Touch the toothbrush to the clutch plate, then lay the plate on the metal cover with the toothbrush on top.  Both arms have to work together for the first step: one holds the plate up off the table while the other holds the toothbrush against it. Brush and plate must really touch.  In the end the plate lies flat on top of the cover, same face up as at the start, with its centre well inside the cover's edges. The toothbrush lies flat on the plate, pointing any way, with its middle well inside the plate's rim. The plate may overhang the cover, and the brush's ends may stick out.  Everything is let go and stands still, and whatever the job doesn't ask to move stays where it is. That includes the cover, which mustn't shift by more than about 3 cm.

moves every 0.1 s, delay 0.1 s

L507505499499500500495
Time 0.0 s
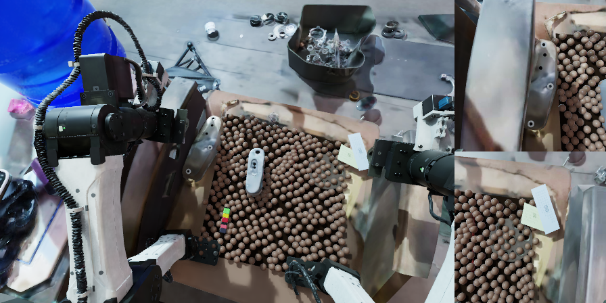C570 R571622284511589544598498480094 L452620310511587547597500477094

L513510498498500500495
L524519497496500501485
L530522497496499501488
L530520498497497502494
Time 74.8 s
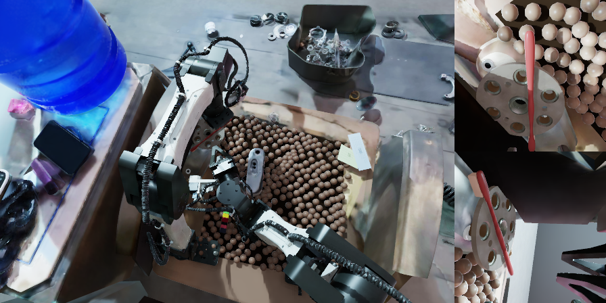C570 R474666306462524590491403522052 L473663328494600506562509422028

hold
hold
hold
hold
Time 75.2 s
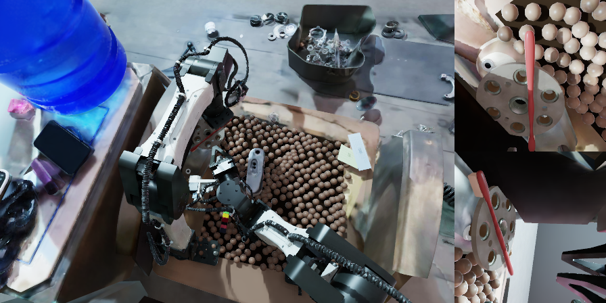C570 R474666306462524590491403522052 L473663328494600506562509422028

hold
hold
hold
hold
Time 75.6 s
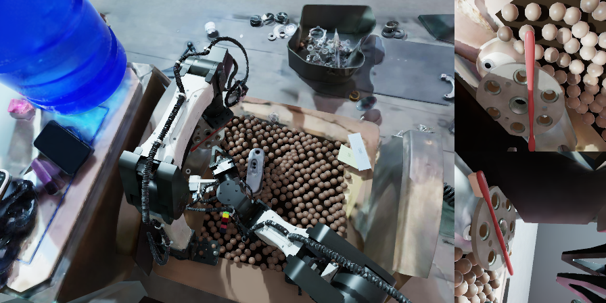C570 R474666306462524590491403522052 L473663328494600506562509422028

hold
hold
hold
hold
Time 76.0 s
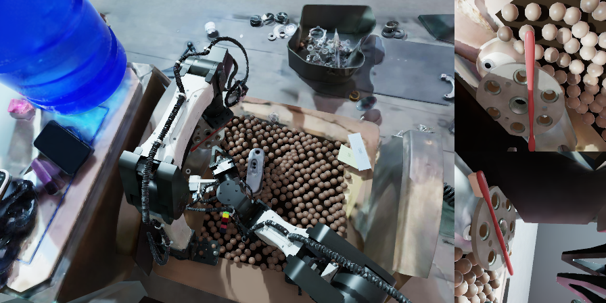C570 R474666306462524590491403522052 L473663328494600506562509422028

done
